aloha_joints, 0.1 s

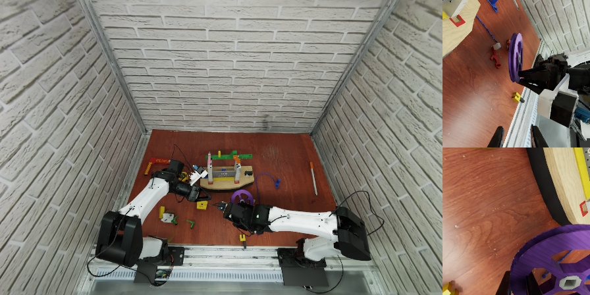R joints 72 84 54 -41 26 -3, 165 -35 100, 49 15 -86, 83 -36 42, 15. L joints -12 78 50 -50 63 18, 204 107 172, -10 -89 -44, -55 -32 78, 26. Camera -107 56 915, 62 -1 -79, 1 -100 2
[-0.208, 1.365, 0.878, -0.880, 1.106, 0.313, 0.28, 1.258, 1.462, 0.936, -0.716, 0.452, -0.060, 0.16]

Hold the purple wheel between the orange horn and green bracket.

[-0.207, 1.359, 0.871, -0.875, 1.106, 0.303, 0.28, 1.412, 1.582, 1.046, -0.585, 0.534, -0.147, 0.00]
